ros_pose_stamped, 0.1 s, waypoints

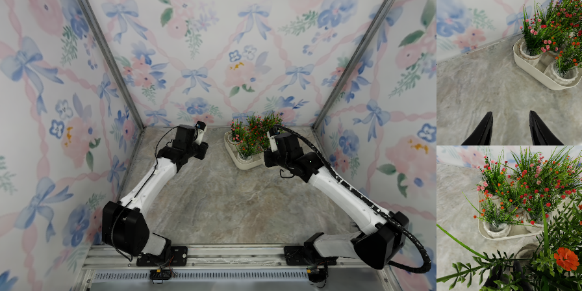R 354 -143 245, 71 19 -68, 24 -97 -2, 10. L 405 147 236, 70 -35 -62, -44 -90 0, 43. Camera -111 79 884, 62 -1 -78, 0 -100 0
right_pose: {position: {x: 0.3538, y: -0.1428, z: 0.2445}, orientation: {x: -0.909, y: -0.106, z: -0.399, w: 0.056}}
right_gripper: {position: 0.0096}
left_pose: {position: {x: 0.4053, y: 0.1470, z: 0.2360}, orientation: {x: 0.876, y: -0.204, z: 0.424, w: 0.100}}
left_gripper: {position: 0.0434}

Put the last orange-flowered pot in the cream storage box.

right_pose: {position: {x: 0.4213, y: -0.1959, z: 0.2608}, orientation: {x: -0.905, y: 0.016, z: -0.426, w: 0.008}}
right_gripper: {position: 0.0000}
left_pose: {position: {x: 0.3618, y: 0.2256, z: 0.2202}, orientation: {x: 0.896, y: -0.201, z: 0.386, w: 0.086}}
left_gripper: {position: 0.0748}
